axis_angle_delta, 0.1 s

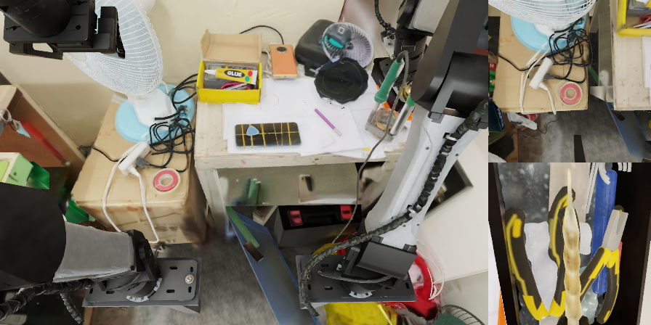R 453 -409 69, 22 -43 -87, 11 -88 46, 9. L 279 241 293, 45 1 -89, 0 -100 -1, 93. Camera -86 8 550, 53 0 -85, -1 -100 -1

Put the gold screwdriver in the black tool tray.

right position: 0.8 -0.2 0.0; rotation: 0.09 -0.68 0.73 2.7; gripper: 0.2
left position: 0.0 0.0 0.0
